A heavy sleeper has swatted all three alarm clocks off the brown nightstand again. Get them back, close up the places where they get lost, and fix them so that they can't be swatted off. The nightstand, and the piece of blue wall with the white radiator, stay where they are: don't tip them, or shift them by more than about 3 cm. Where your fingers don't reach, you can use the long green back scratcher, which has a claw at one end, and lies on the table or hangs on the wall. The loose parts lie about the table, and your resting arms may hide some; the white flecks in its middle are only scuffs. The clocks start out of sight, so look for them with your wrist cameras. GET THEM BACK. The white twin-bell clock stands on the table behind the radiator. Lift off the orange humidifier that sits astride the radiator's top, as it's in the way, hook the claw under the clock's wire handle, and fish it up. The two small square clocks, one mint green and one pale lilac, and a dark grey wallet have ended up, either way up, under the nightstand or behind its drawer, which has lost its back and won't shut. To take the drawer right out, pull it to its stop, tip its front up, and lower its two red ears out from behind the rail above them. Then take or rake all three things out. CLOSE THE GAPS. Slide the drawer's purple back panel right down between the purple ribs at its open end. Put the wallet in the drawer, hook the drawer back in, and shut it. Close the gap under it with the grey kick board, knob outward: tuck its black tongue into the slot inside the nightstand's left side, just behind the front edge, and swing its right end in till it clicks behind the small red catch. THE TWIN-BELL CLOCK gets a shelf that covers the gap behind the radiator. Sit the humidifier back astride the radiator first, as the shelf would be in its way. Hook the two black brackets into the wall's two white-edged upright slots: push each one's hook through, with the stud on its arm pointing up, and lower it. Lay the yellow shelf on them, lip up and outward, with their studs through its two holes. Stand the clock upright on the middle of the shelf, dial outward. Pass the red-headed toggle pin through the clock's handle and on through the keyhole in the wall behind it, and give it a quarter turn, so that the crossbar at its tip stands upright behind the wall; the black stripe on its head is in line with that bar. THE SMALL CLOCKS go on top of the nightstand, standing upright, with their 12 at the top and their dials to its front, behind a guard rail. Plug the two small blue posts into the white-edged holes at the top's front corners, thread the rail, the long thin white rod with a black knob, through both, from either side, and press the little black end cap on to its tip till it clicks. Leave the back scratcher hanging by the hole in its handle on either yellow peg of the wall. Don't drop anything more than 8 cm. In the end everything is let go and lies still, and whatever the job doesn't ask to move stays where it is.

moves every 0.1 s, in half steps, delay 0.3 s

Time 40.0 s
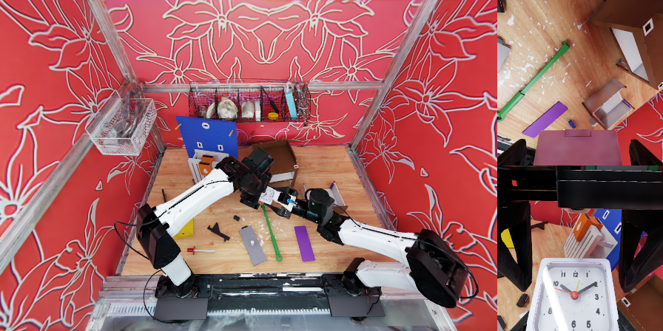C549 R514662350415513551541455580058 L509661351533589532541456580084

L500500500500500500460
L498500499500500500460
L498500499500500500460
L500500500500500500460
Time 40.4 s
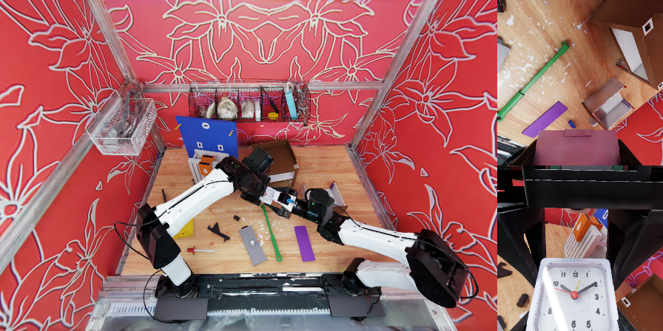C549 R514662350415513551541455580058 L509661352533589532541456580058

hold
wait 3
R500498500500500500515
R500498500501500498515
R500500500501500498510
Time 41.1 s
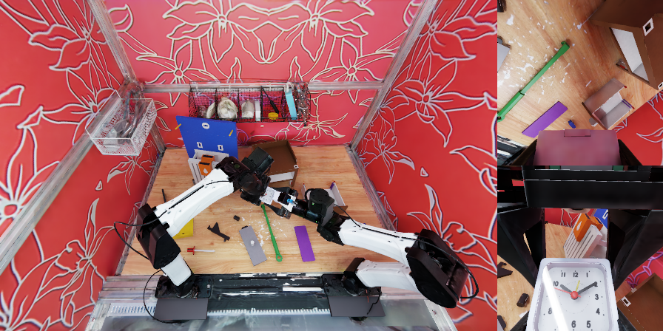C549 R514662350415513551541455580058 L510661352533589532541456580058

hold
hold
hold
R514500493502502501500
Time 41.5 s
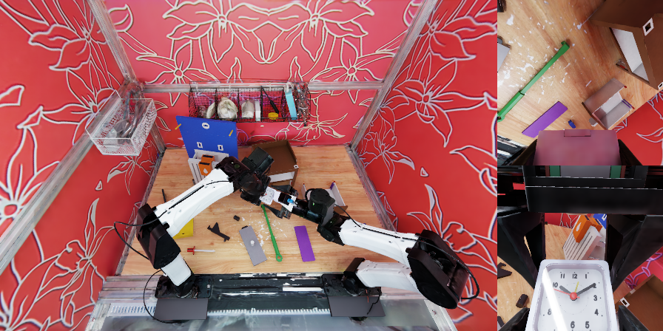C549 R514662350415513551541455579072 L510661352533589532541456580058

R526498486503504504500
R535496481505504504500
R534500483505504504500
R529504489503506504500
R524508491
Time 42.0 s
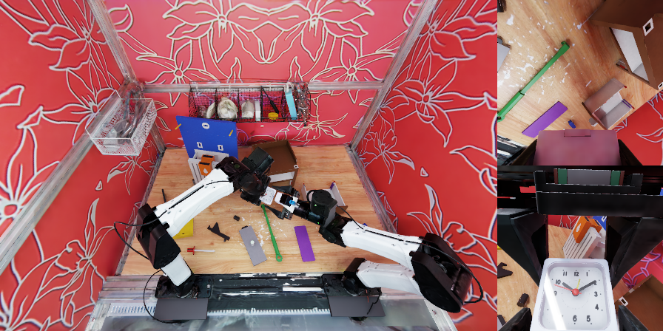C549 R516661348415511551541454579072 L510661352533589532541456580058

R521506492
R522502495502504501500
R520508494502504501500
R519512493
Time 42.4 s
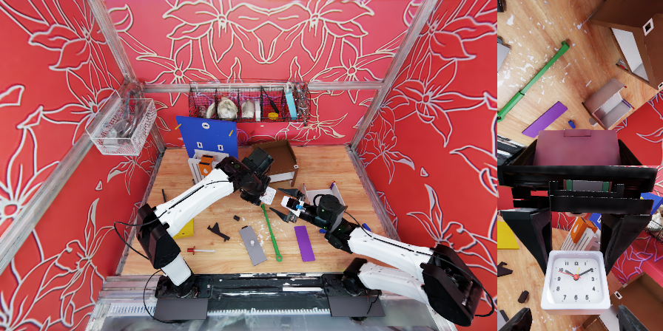C549 R520660345415508553543453577072 L509661352533589532541456580058

R515514496
R511510501
R506512501
R504514502
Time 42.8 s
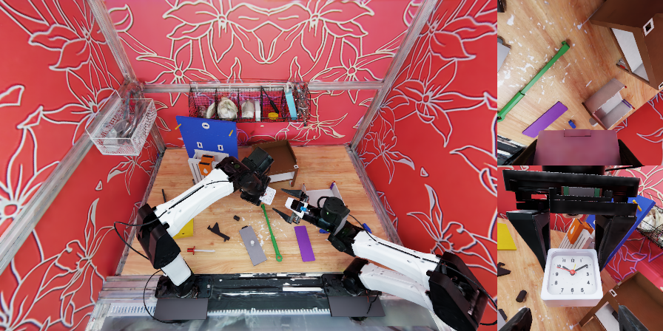C549 R522659344416506554545452575072 L509661351533589532541456580058

R504514500
R504514500
R502512501
R502508501
hold
